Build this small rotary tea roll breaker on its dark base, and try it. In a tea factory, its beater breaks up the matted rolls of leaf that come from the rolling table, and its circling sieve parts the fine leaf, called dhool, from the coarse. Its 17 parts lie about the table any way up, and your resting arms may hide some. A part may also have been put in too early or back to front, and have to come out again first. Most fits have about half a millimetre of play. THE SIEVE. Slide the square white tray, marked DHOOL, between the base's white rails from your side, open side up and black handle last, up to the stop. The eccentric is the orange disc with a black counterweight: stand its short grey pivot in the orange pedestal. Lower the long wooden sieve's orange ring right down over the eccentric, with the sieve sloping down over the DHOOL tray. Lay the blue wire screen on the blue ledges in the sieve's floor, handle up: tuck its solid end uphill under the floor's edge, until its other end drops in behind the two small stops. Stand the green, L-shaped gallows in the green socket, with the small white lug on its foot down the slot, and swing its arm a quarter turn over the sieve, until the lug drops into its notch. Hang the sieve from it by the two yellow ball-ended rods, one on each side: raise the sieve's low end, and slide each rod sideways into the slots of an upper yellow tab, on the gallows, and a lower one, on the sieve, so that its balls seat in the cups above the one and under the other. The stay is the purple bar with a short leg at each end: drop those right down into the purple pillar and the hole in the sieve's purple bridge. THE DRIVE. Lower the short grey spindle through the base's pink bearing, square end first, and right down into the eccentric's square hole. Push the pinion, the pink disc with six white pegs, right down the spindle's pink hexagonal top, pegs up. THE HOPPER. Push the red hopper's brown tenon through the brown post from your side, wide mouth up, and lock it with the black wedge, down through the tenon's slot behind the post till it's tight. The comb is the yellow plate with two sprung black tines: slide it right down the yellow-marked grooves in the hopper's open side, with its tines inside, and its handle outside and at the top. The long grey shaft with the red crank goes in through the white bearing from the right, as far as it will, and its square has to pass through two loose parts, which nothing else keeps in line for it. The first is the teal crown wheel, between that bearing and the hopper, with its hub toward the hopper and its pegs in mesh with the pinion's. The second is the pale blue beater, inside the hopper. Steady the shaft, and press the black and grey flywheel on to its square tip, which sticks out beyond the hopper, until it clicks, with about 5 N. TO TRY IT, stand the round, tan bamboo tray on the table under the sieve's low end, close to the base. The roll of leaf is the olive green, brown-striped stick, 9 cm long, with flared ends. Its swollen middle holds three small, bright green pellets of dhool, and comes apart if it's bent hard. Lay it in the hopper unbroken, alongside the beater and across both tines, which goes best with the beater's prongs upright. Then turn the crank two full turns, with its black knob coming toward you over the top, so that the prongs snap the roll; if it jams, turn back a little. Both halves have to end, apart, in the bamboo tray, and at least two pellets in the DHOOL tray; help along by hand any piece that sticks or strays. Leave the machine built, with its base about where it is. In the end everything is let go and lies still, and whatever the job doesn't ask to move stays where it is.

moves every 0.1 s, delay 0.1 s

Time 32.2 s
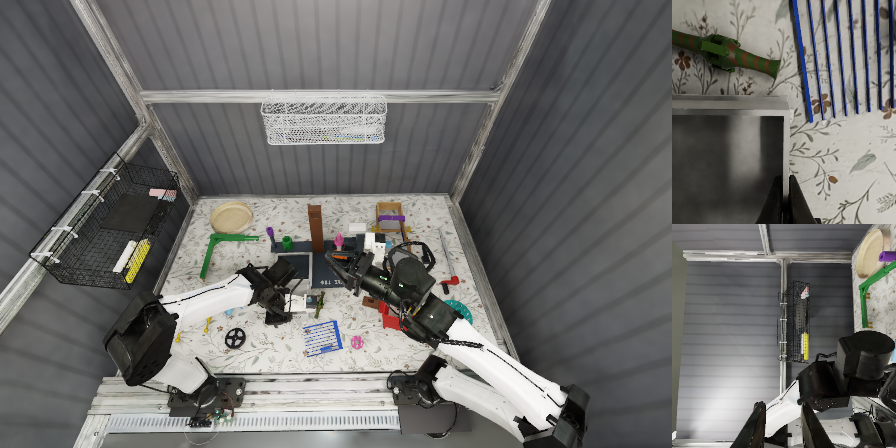C551 R494633329414499551499600501024 L463714324525597500504499400003

L496507494497501501498
L496507494496500502498
L496506493496500502498
L495505492496500502498
L495505492496500503498
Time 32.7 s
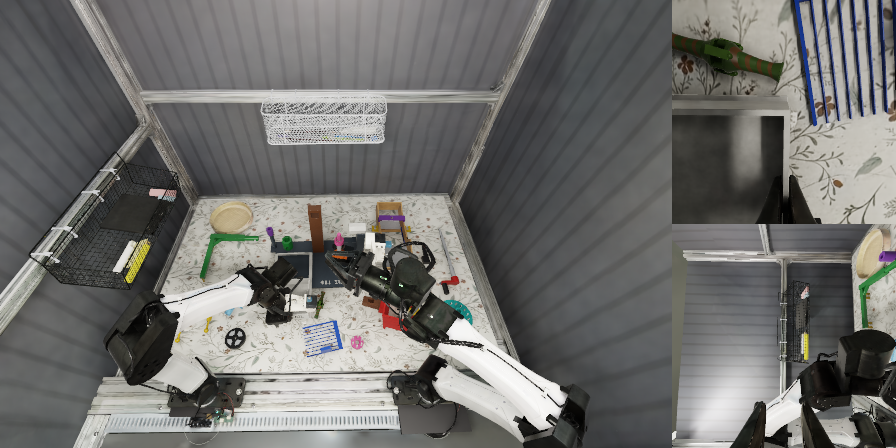C551 R494633329414499551499600501024 L464714325526597500503499400003

L495505492496500503498
L496505492496500503498
L495505493496500502498
L495505493496499502498
L495501492497499503498
L496498491497500503498
L495496491498499503498
L495493491498499503498
L495493491498499503498
L495493491498499503498
L495493491498499503498
L495493491498499503498
L495493492498499503498
L495494495
L497496498
L502496505503499499498
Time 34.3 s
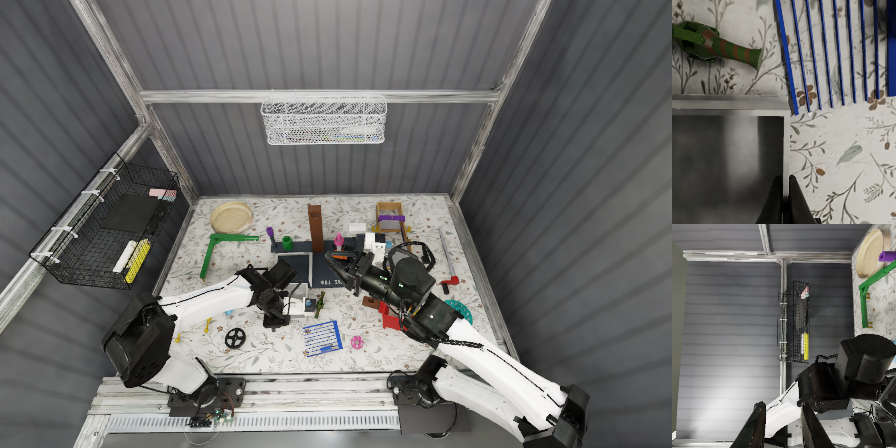C551 R494633329414499551499600501024 L460714319519598492504492400003

L509495514507500496498
L511495517508501495498
L511495516508501495498
L510495515507501495498
L508495512506500496498
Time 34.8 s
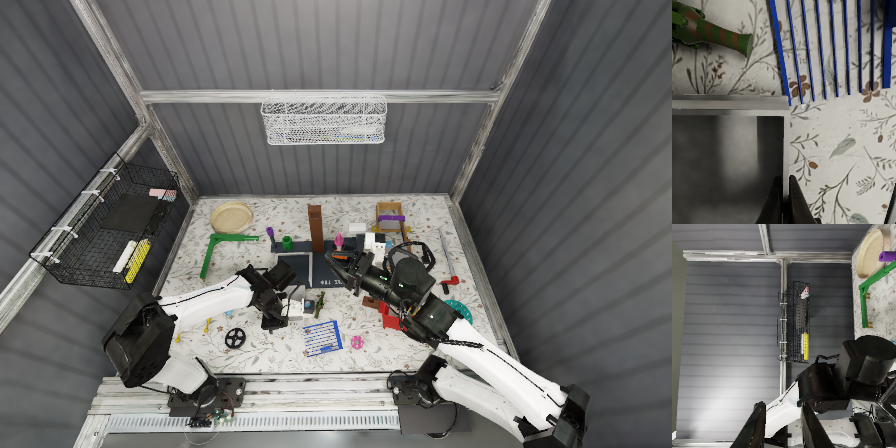C551 R494633329414499551499600501024 L460714320520598494504493400003

L506495509504500497498
L504496506503500498498
L502498503
hold
hold
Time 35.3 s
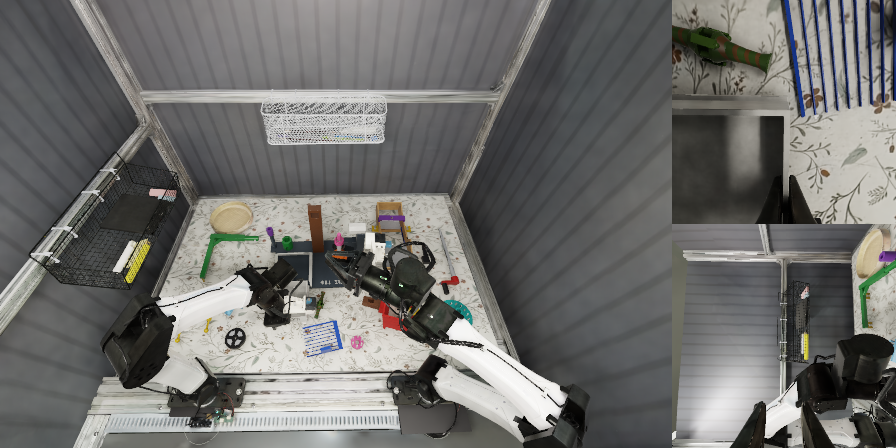C551 R494633329414499551499600501024 L462713323523597499504498400003

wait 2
L499499500499501500498
L499499500498501500498
hold
L498500498
L497504496497500500498
L497506496496500500498
